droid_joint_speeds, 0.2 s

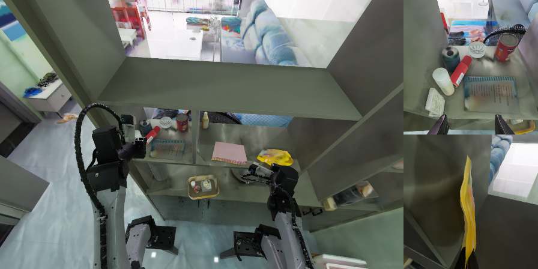R joints -10 45 21 0 6 -91, 294 -301 463, 87 -27 -41, 41 -6 91, 2. L joints 19 52 66 -48 15 9, 275 276 617, 85 1 -53, 2 -100 1, 47. Camera -81 31 1127, 62 1 -79, 6 -100 3

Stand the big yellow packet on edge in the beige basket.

[0.12, -0.30, 0.42, -0.93, 0.16, 0.08, 1.00, 0.00, 0.00, 0.00, 0.00, 0.00, 0.00, 0.49]
